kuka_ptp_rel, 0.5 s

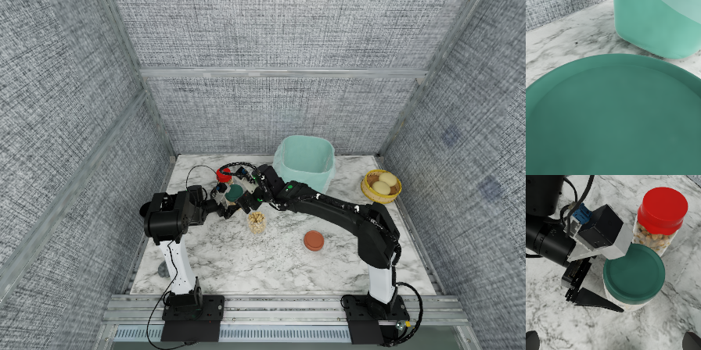R joints 51 114 95 -20 -5 -3, 347 143 198, 43 65 -63, 83 -55 0, 92. L joints 6 117 45 37 57 30, 420 206 56, 53 -79 -32, -83 -56 1, 93. Camera -121 71 876, 64 0 -77, 0 -100 0

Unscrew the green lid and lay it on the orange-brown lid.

R: PTP_REL {A1 -0.02, A2 -0.01, A3 -0.05, A4 0.02, A5 0.01, A6 0.01}
R: GRIP(93.6)
L: PTP_REL {A1 0.01, A2 -0.10, A3 0.03, A4 -0.29, A5 -0.01, A6 0.15}
L: GRIP(59.9)
